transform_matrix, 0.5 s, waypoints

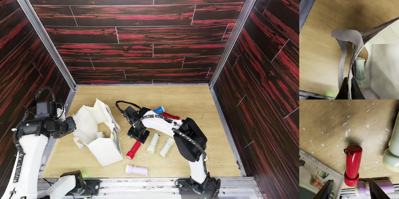R 226 15 90, -8 20 -98, -46 -87 -14, 60. L 233 325 234, 48 -3 -88, 36 -90 23, 4. Camera -119 -59 886, 63 0 -78, -1 -100 -1
right matrix: 0.882 -0.464 -0.078 0.226 -0.442 -0.874 0.199 0.015 -0.160 -0.142 -0.977 0.090; gripper: 0.060
left matrix: 0.800 0.362 0.479 0.233 0.426 -0.904 -0.029 0.325 0.423 0.227 -0.877 0.234; gripper: 0.004

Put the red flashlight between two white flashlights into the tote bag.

right matrix: 0.854 -0.516 -0.069 0.223 -0.494 -0.845 0.206 0.023 -0.164 -0.142 -0.976 0.051
left matrix: 0.799 0.362 0.480 0.233 0.426 -0.904 -0.028 0.325 0.424 0.227 -0.877 0.234; gripper: 0.000
